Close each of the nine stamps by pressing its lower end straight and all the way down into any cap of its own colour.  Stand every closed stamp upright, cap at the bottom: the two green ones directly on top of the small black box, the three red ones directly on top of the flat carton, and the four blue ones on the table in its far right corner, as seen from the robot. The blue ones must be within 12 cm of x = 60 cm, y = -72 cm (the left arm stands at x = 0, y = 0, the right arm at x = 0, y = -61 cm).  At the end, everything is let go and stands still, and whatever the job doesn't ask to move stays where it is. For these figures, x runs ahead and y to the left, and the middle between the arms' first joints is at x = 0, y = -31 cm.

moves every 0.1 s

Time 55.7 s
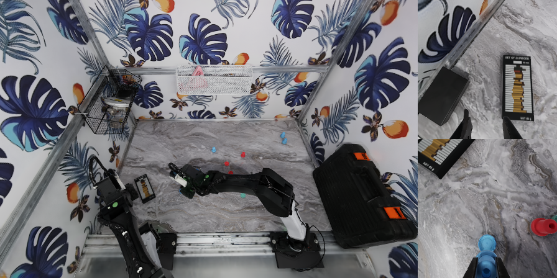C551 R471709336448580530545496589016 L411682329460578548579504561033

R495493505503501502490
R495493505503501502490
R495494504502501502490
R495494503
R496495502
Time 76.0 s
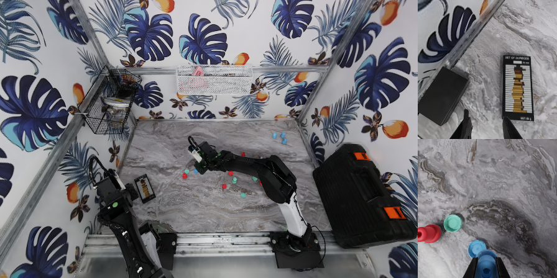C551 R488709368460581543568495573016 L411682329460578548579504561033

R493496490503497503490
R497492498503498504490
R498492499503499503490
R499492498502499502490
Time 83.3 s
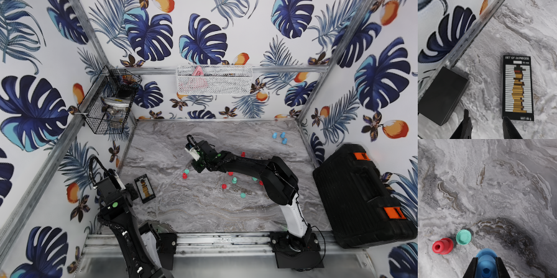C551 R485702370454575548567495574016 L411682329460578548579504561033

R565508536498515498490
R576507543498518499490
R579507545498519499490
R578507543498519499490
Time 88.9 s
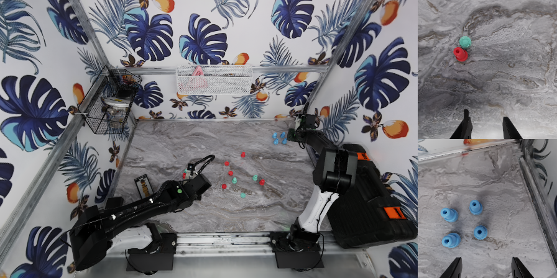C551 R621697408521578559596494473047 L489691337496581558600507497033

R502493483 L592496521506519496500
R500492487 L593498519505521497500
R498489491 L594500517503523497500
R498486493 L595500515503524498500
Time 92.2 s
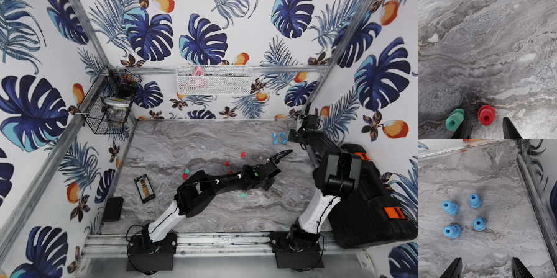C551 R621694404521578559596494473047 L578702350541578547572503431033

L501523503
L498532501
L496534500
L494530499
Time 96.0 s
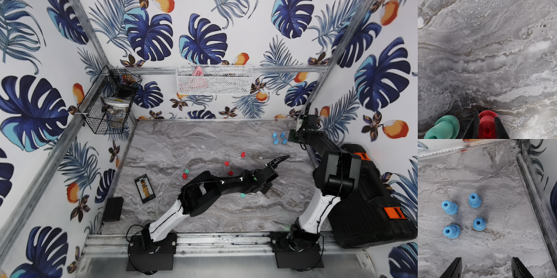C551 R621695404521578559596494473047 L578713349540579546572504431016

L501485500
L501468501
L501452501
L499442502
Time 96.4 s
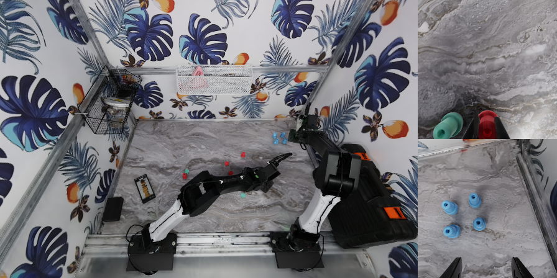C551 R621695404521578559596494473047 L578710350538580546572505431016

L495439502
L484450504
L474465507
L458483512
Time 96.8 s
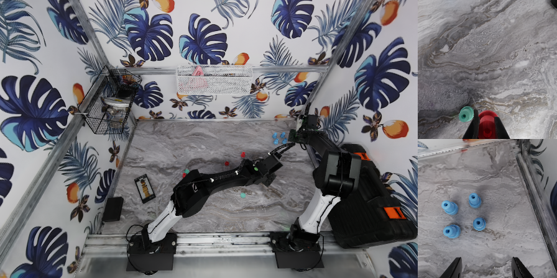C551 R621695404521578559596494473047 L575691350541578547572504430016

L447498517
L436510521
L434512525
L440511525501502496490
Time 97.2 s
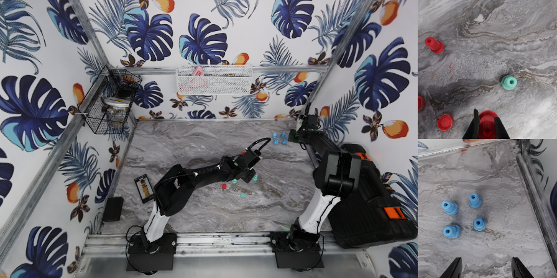C551 R621695404521578559596494473047 L551697356535582545574506433016

L448508524502502494490
L465507519503503493490
L476510513504504494490
L491509507503504495490
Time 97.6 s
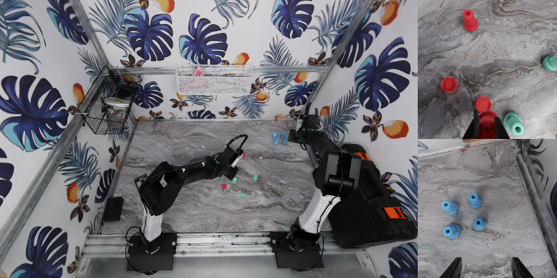C551 R621695404521578559596494473047 L536702362536582545574505433016

L500507504503504495490
L504500503503503495490
L504499503502502496490
L502500502501501497490
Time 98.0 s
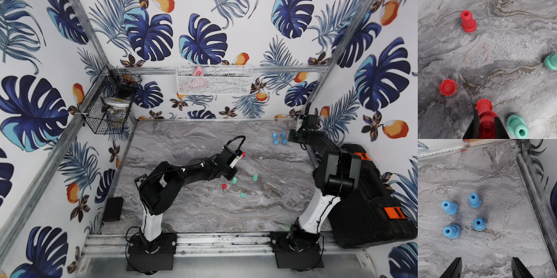C551 R621695404521578559596494473047 L536703362539580546573505431016

hold
hold
hold
L499502501
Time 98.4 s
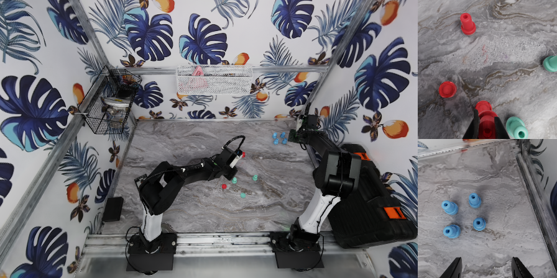C551 R621695404521578559596494473047 L537703362540579546572504431016

hold
hold
hold
hold
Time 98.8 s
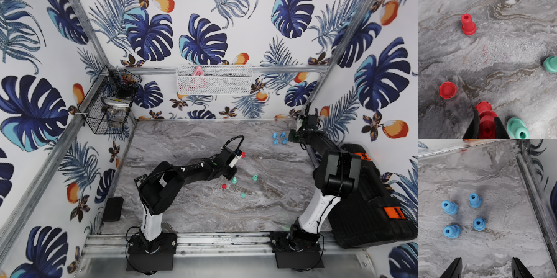C551 R621695404521578559596494473047 L537703363541579546572503431016

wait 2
L499503502
L499506505
L500510506
L500514507
L501519505
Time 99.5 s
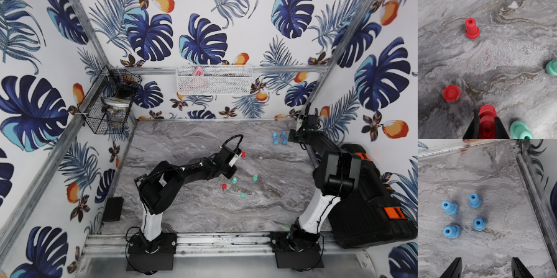C551 R621695404521578559596494473047 L537703365542577548573503431016

L501523502
L500523501
L500520500
L500515500
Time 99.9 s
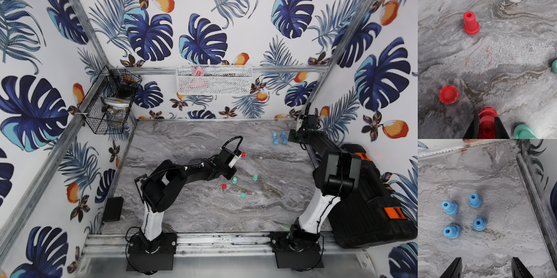C551 R621695404521578559596494473047 L537706365542578547572503431016

L500513500
L500512500
L499512499
L499513499
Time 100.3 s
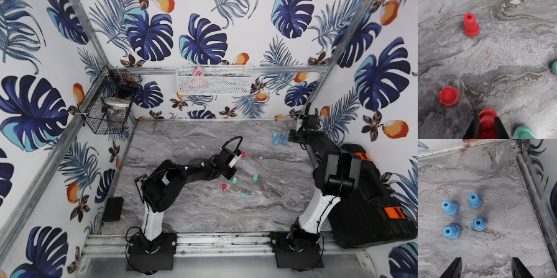C551 R621695404521578559596494473047 L537706365542577548572503431016

L499513499
L499512499
L499507499
hold
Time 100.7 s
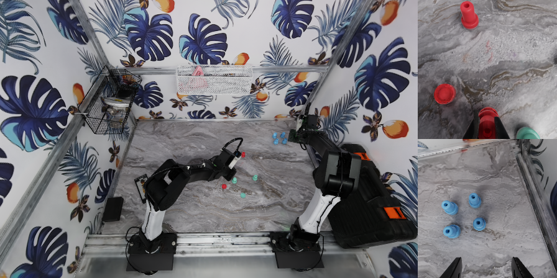C551 R621695404521578559596494473047 L537710365541579546572503431016

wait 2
L500500500
L500501500
L500503500
L500505500
L500507500
L500509500
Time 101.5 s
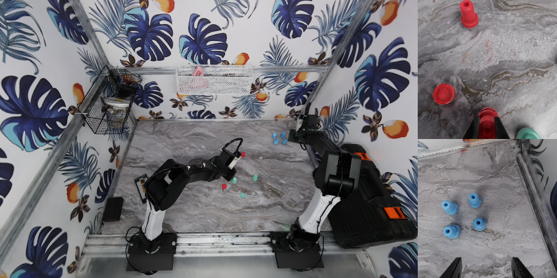C551 R621695404521578559596494473047 L537711365541579546572503431016

L497515497498500502490
L494520495497500503490
L494518494497500504490
L494515495497500503490
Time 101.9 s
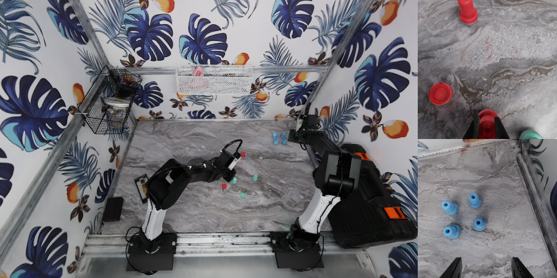C551 R621695404521578559596494473047 L537713365541579546572503431016

L494513495497500503490
L494513495497500503490
L494513495497500504490
L494513495497500504490
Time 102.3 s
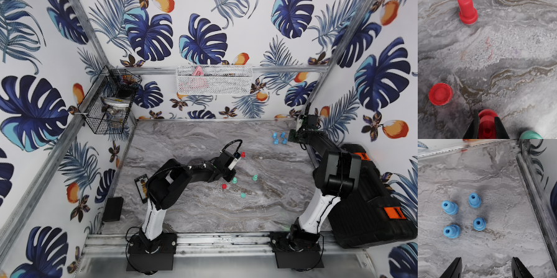C551 R621695404521578559596494473047 L537713365541578546572503431016

L494512495497500504490
L494512495497500504490
L501495501500500500490
L507478507504500496490
L506464506504500496490
L506449506503500496490
L506451506503500496490
L507452507505500495490
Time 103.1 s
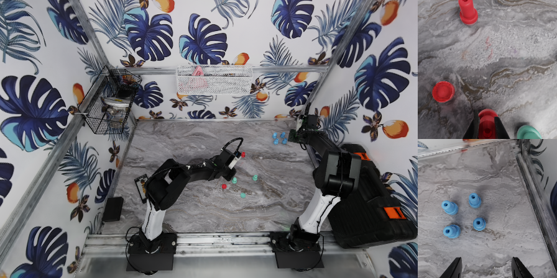C551 R621695404521578559596494473047 L536710365540580545572503431016

L508458507506500494490
L507465507505500495490
L508465508506500494490
L509464509506500494490
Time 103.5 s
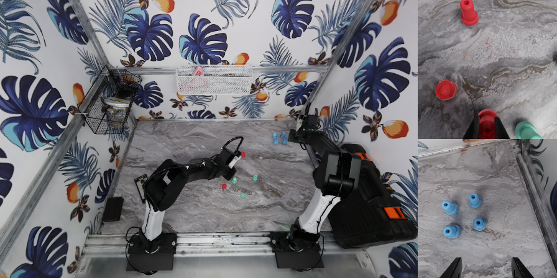C551 R621695404521578559596494473047 L536708365539580545572503431016

L509466508506500494490
L507475507505500495490
L496489501502498498490
L487501496500496500490
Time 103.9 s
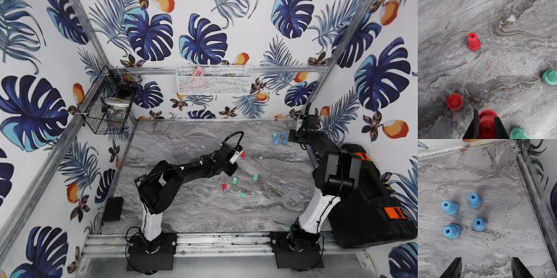C551 R621695404521578559596494473047 L538698366544575549572503431016

L466505488499490501490
L447507483499485501490
L428505478499478501490
L419502479500473500490
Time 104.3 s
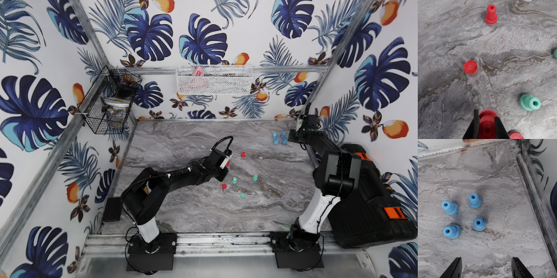C551 R621695404521578559596494473047 L522698360537577553580503440016

L414501478500471499490
L412503478499470500490
L409506479498469500490
L407510478497469502490
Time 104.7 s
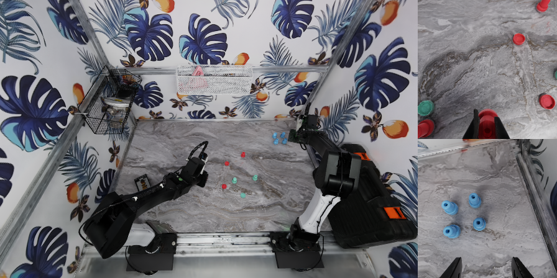C551 R621695404521578559596494473047 L495694354523574563594501465016

L403514481495470503490
L402515484494471504490
L403517490493472504490
L406519492492474504490
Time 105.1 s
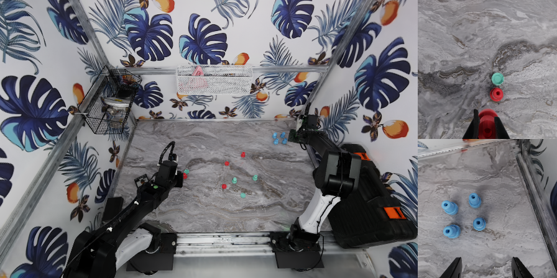C551 R621695404521578559596494473047 L466692354503573569600500495016

L410520493491477503490
L414519494490479502490
L422520495491482501490
L430520498492485500490
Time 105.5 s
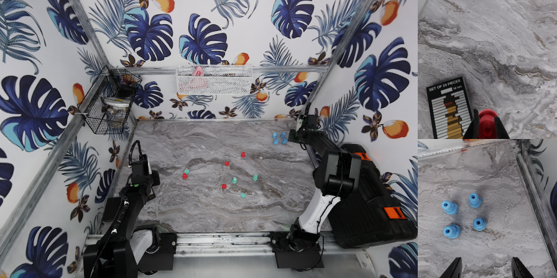C551 R621695404521578559596494473047 L429696354478577560595503531016

L447525503495489499490
L459526508499492499490
L478526509
L490528507
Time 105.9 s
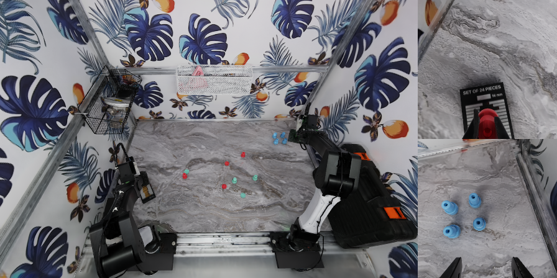C551 R621695404521578559596494473047 L415702355472579555591504541016

L500524503
L502521501
L502514500
L502513499
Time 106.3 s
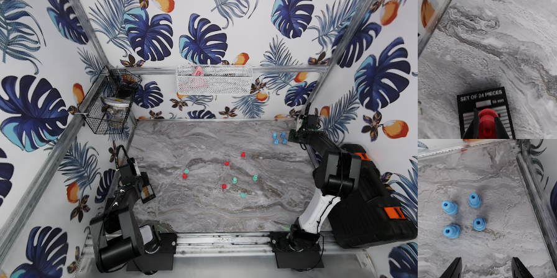C551 R621695404521578559596494473047 L415704357472577557591503540016

L502514497
L503515495497500499490
L504516494496500498490
L504516493496500498490
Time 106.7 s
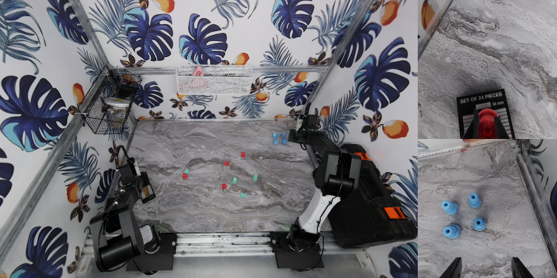C551 R621695404521578559596494473047 L415705357472577557591503540016

L503513494496500498490
L502507497
L501502500
L501502499
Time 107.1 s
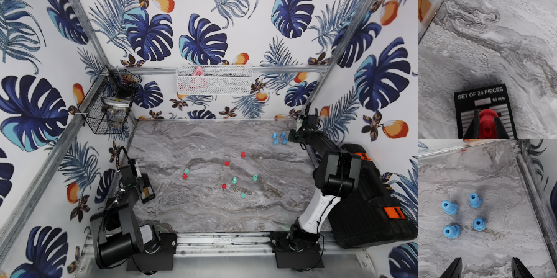C551 R621695404521578559596494473047 L415707356472578556591503540016

L501502499
L501502499
L501502499
L501502499
L501502499
L501502499
L501502498
L501502498
L501502498
L501502498
L501502498
L501502498
L501502498
L501502498
L501502498
L499494502502500501532
L498486507504500502532
L497473507505500502525
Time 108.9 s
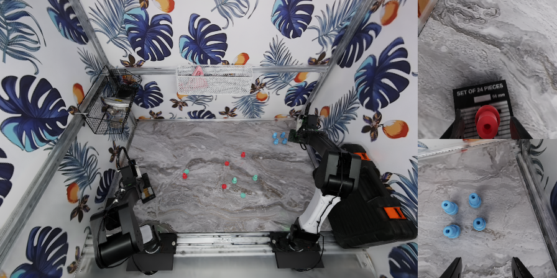C551 R621695404521578559596494473047 L416709355473580554592503540046

L496458510506500503500
L494457512508500503500
L494464513508500503500
L496480508506500503500
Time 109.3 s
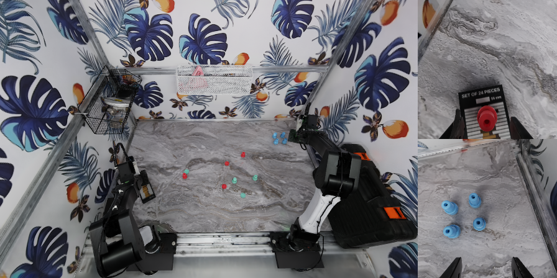C551 R621695404521578559596494473047 L415702355473579555592503540047

L497485507505500502500
L496483510506500503500
L495482510507500503500
L496476511507500503500
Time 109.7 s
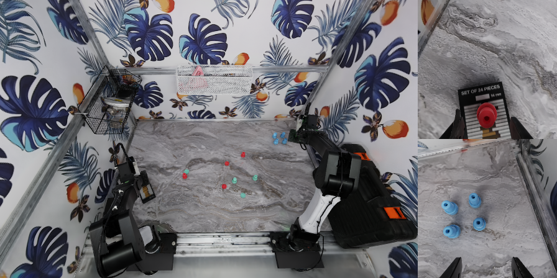C551 R621695404521578559596494473047 L415701355473579555592503540047

L496470510506500503500
L503467509505502502500
L510469506502503501500
L532479508499507500500
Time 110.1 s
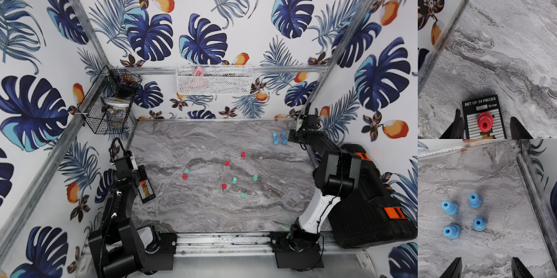C551 R621695404521578559596494473047 L417691359473575561593503538047

L551487512498511500500
L568497516497514500500
L573502517497514501500
L574503521498513501500
